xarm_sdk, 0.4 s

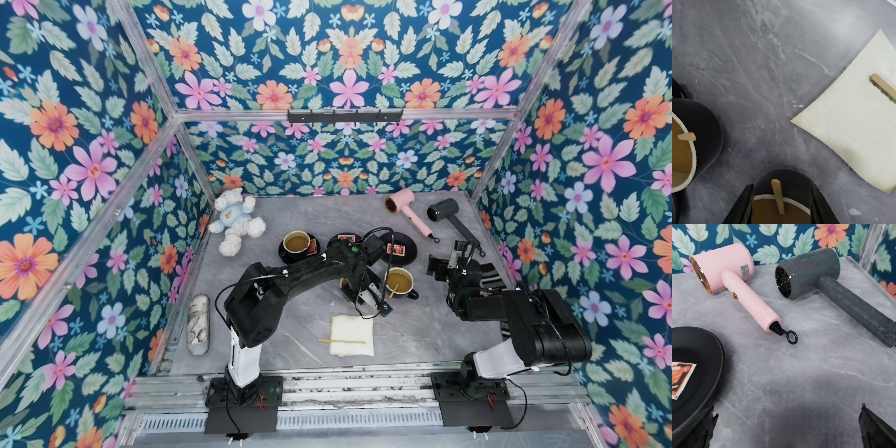R 369 -323 80, 91 -10 -41, -12 -99 -3, 96. L 221 -41 100, -8 -31 -95, -58 78 -21, 35. Camera -126 67 876, 64 -2 -77, -2 -100 0
right.set_servo_cartesian([368.7, -322.8, 80.2, -175.2, -65.7, -11.5])
right.set_gripper_position(850)
left.set_servo_cartesian([221.3, -40.6, 100.0, -167.6, -14.5, -146.4])
left.set_gripper_position(305)

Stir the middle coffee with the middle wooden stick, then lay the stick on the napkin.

right.set_servo_cartesian([368.8, -322.8, 80.3, -175.1, -65.7, -11.6])
left.set_servo_cartesian([225.7, -44.0, 90.1, -168.0, -14.3, -145.2])
left.set_gripper_position(302)
